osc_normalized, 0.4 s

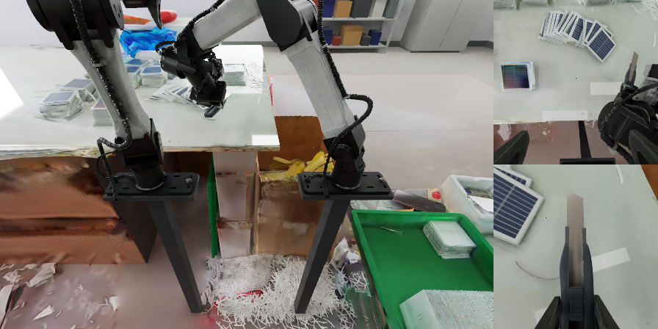R 315 100 852, 55 -20 -81, -28 -96 5, 31. L 276 270 1091, 45 -2 -89, -1 -100 2, 94. Camera -413 4 1205, 77 0 -64, 0 -100 0

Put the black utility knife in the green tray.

[0.051, -0.372, 0.012, -0.003, 0.043, 0.017, 0.45, 0.000, 0.000, 0.000, 0.000, 0.000, 0.000, -1.00]
